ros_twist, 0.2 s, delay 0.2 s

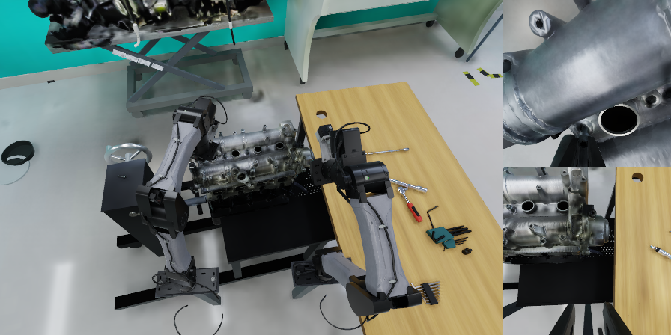R 230 -203 326, 59 7 -81, 12 -99 0, 27. L 362 157 211, 14 12 -98, -39 -91 -16, 9. Camera -148 4 981, 51 -2 -86, -7 -100 -2

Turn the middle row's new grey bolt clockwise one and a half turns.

right_twist: {linear: {x: 0.000, y: 0.000, z: 0.000}, angular: {x: 0.00, y: 0.00, z: 0.00}}
right_gripper: {position: 0.027}
left_twist: {linear: {x: 0.003, y: 0.002, z: -0.002}, angular: {x: 0.30, y: 0.24, z: -1.92}}
left_gripper: {position: 0.006}
